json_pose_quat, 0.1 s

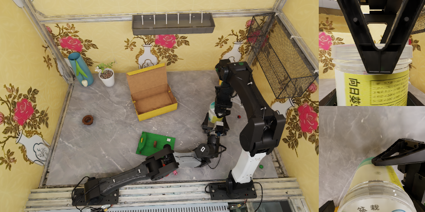R 332 -273 194, -2 -2 -100, -97 23 1, 88. L 318 -266 138, 91 -19 37, -20 -98 -1, 72. Camera -122 11 919, 55 0 -84, -3 -100 -2
{"right": {"position": [0.332, -0.273, 0.194], "rotation": [0.013, 0.619, -0.785, 0.002], "gripper": 0.088}, "left": {"position": [0.318, -0.266, 0.138], "rotation": [0.081, 0.559, -0.062, 0.823], "gripper": 0.072}}

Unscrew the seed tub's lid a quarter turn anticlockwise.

{"right": {"position": [0.329, -0.271, 0.197], "rotation": [0.010, 0.619, -0.785, -0.008]}, "left": {"position": [0.319, -0.267, 0.138], "rotation": [0.074, 0.565, -0.064, 0.819], "gripper": 0.061}}
